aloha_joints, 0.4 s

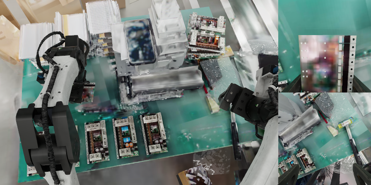R joints -46 77 78 -72 -21 -9, 235 -316 225, 46 3 -89, -49 -82 -28, 93. L joints -4 125 101 -63 -16 -82, 431 165 59, 6 27 -96, 98 -21 0, 77. Camera 62 -15 802, 40 -7 -91, -16 -99 0
[-0.077, 2.180, 1.755, -1.105, -0.276, -1.435, 0.82, -0.806, 1.341, 1.354, -1.259, -0.365, -0.155, 0.99]

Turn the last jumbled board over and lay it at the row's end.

[-0.036, 1.967, 1.605, -1.066, -0.017, -1.391, 0.60, -0.627, 1.324, 1.225, -1.255, -0.505, 0.167, 1.00]
